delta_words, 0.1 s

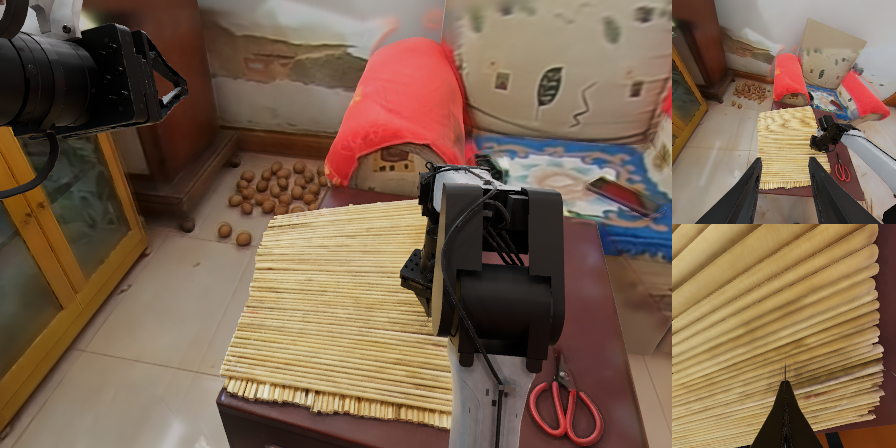R 156 586 495, 0 100 0, 86 0 -51, 1. L -162 169 390, 30 44 85, 94 -26 -20, 50. Camera 631, 0 63 77, 100 0 0

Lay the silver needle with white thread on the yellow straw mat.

R down 10 near 1 tipnear 1 open 22 L right 0 tipaway 0 open 1
